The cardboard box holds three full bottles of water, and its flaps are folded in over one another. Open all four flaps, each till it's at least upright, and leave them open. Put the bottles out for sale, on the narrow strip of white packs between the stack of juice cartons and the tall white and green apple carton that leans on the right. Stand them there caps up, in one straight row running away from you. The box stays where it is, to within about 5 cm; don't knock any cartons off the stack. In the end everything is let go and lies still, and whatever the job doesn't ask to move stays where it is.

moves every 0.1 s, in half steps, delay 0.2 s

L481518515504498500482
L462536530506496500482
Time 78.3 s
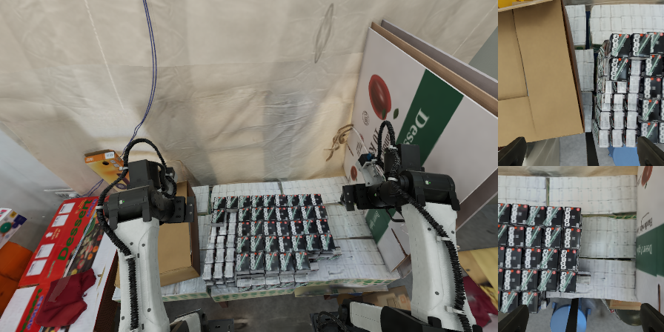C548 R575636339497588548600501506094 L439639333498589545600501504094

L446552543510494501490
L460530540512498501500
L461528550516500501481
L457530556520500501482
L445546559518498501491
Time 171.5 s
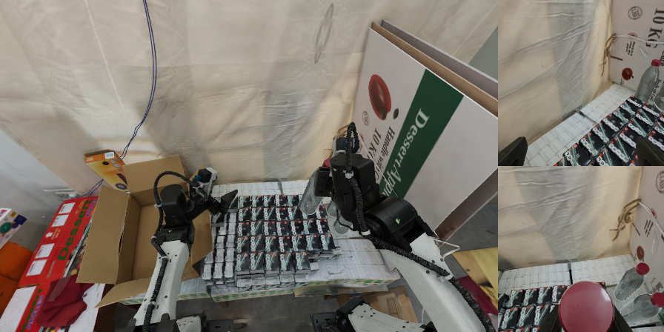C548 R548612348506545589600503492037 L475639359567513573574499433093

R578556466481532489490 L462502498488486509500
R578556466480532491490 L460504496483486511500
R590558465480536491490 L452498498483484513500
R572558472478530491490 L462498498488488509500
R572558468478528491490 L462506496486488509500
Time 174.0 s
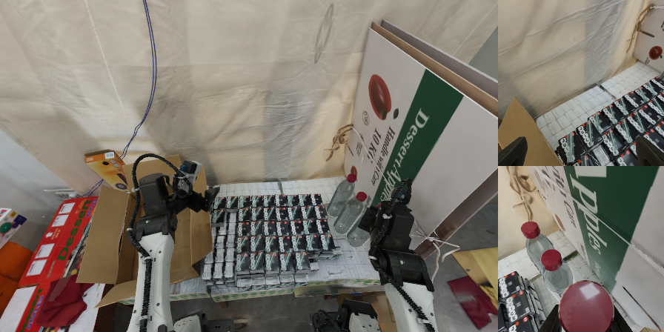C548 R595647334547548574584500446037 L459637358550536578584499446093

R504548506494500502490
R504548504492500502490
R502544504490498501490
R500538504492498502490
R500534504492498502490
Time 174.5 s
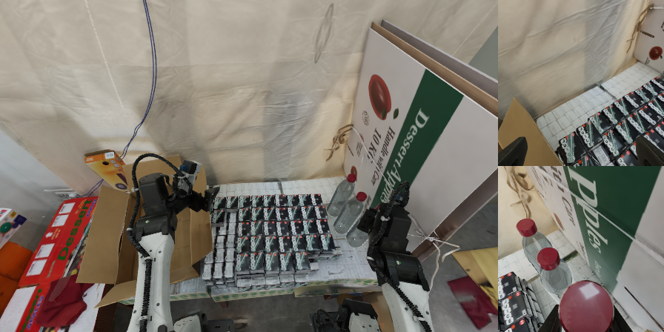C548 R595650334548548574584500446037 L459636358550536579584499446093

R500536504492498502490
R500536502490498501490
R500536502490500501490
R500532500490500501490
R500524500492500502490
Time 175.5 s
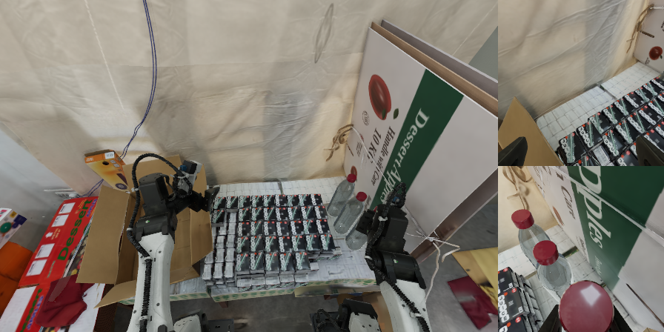C548 R595654335547550573584499447037 L459636358550536579584499446093

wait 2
R500524502
R500546506
R500560508
R500556508
R502532508
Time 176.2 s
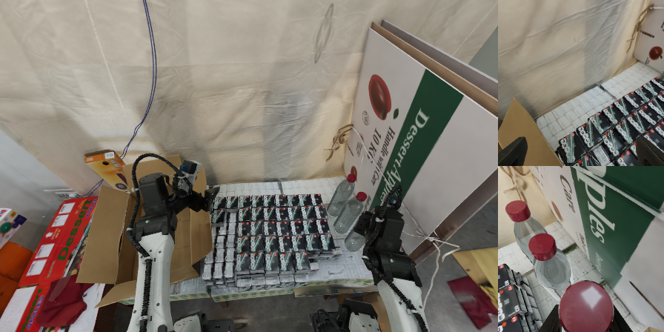C548 R596658335547551572584498447037 L459636358550536579584499446093

R503512510510502499490
R503504510510502499490
R502514506506500498490
R502512502
R500512500
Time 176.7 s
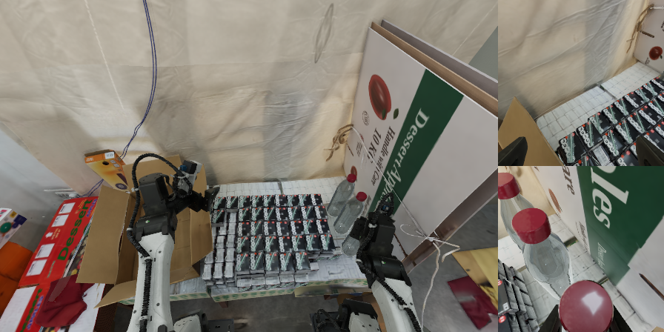C548 R596668336547552572584498446037 L459636358550536579584499446093

R498512496498500502534
R496512496498500502534
R496514494496500502528
R493542482482500505500
R495558476474502507500
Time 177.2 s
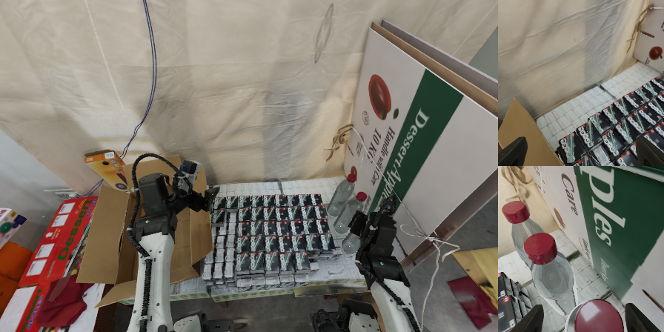C548 R596663339548542577585502447069 L459636358550536579584499446093

R495558476474502507500
R479528449474502507500
R462494426474500507500
R450456419476496507500
R452426423478496507500
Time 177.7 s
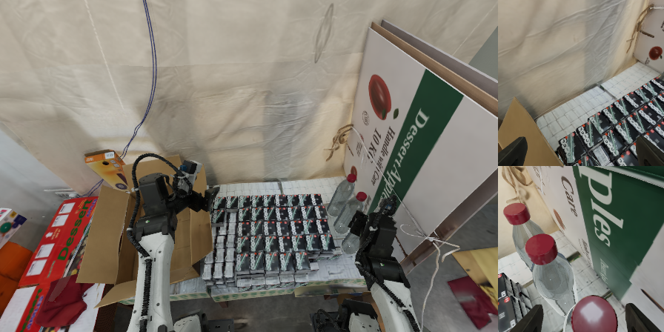C548 R596663338548543577584501446069 L459636358550536578584499446093

R457438442466488508500
R458458452453478512500
R460470466445472511500
R449476473441462513500
R443474475441456513500
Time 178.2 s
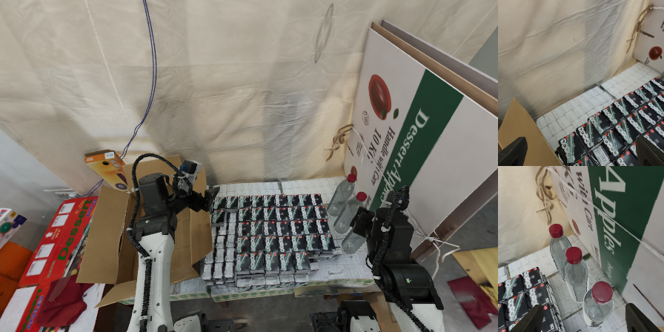C548 R585639330539545580589503455069 L460636358550536578584499446093

R439470473443454515500
R450496467451464512500
R464526462459476510500
R476552459464484506500
R482542461472488505500
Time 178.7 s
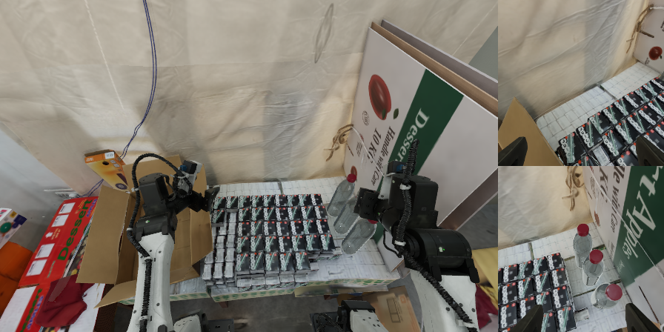C548 R579625333521561576596501472069 L460636358550536578584499446093

R486532469480492505500
R489526473482492505500
R491522476484494503500
R495516480488496501500
R497512486492498502500
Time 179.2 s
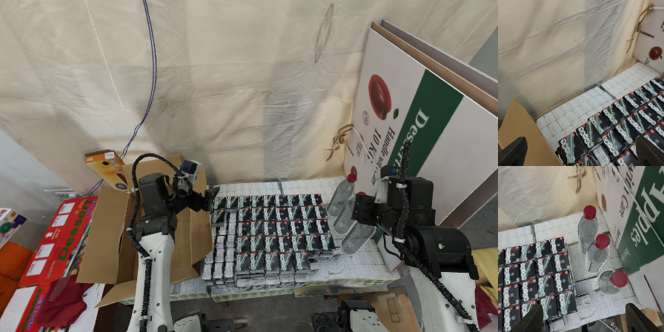C548 R576629330516568571597500477069 L460636358550536579584499446093

R498506492
R500502496
hold
hold
hold
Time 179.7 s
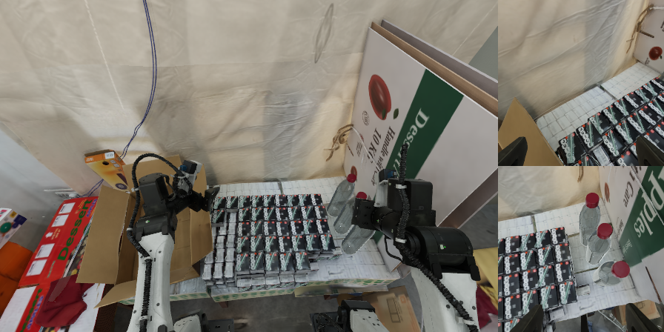C548 R576631327514572568598500479069 L460636358550536579584499446093

hold
hold
hold
hold
hold
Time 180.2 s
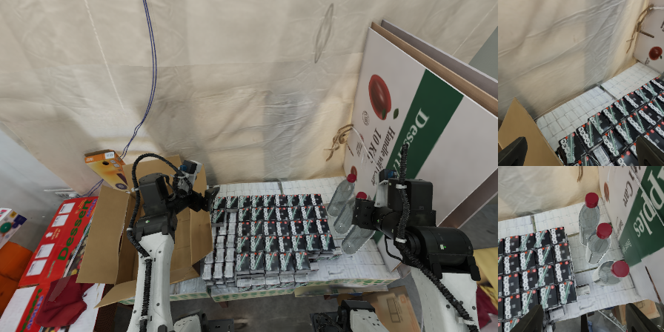C548 R576631327515572568598500479069 L460636358550536579584499446093

hold
hold
hold
hold
hold
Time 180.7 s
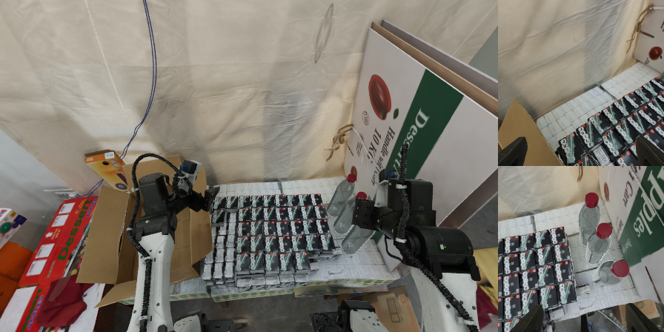C548 R576631327515572568598500479069 L460636358550536579584499446093

hold
hold
hold
hold
hold
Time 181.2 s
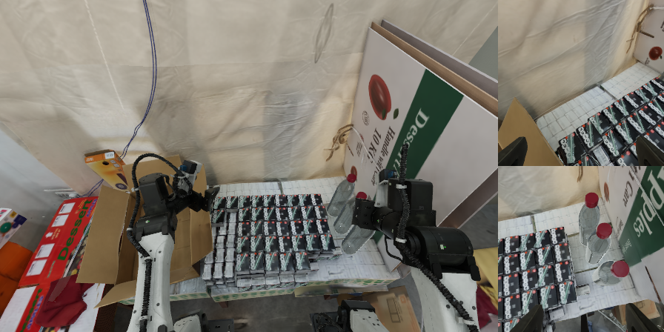C548 R576631327515572568598500479069 L460636358550536579584499446093

done
